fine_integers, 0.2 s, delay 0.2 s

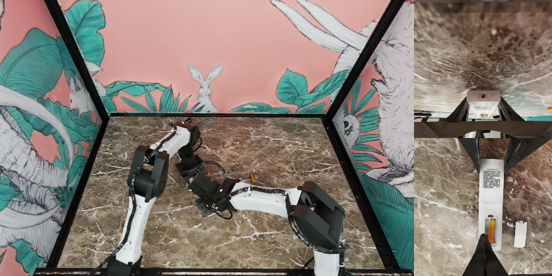R 250 62 48, 33 21 -92, 54 -84 0, 0. L 366 116 17, -33 -18 -93, 52 -85 -1, 48. Camera -109 61 881, 63 0 -78, 1 -100 0
25007,6230,4819,-28514,-8281,-5830,0,36565,11621,1742,28859,8116,-5711,4760

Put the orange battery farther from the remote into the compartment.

24572,5594,4512,-28815,-8199,-5458,0,36704,11757,1032,29051,8203,-5420,2988
